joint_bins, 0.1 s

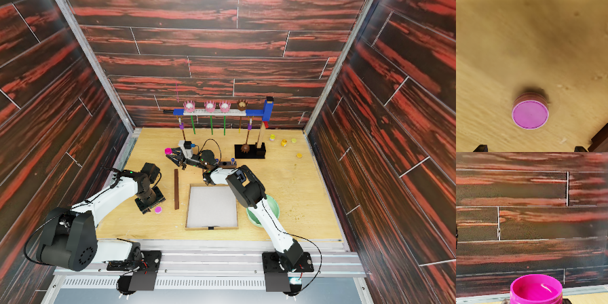R joints 42 147 101 67 -38 13, 408 210 198, 13 95 27, 99 -13 0, 31. L joints -11 79 47 -56 0 -51, 210 266 59, 2 0 -100, 64 -77 2, 55. Camera -112 -47 859, 63 -2 -78, 0 -100 2

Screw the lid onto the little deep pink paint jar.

128 128 128 128 128 128 0 128 130 125 133 128 128 158
